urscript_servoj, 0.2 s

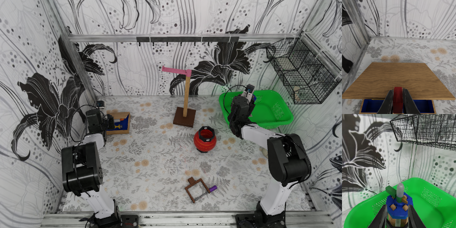R joints 12 105 65 33 48 5, 513 -317 244, 82 -57 -7, -57 -82 0, 31. L joints 14 100 54 15 11 4, 475 399 135, 87 4 -50, 5 -100 0, 12. Camera -143 68 919, 63 0 -78, -1 -100 0
servoj([0.2120, 1.8296, 1.1272, 0.5823, 0.8292, 0.0882]) # right
rq_move(167) # right
servoj([0.2439, 1.7407, 0.9451, 0.2548, 0.1877, 0.0723]) # left
rq_move(221) # left

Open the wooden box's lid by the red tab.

rq_move(165) # right
servoj([0.2265, 1.7954, 1.1867, 0.0255, 0.1686, 0.0725]) # left
rq_move(227) # left
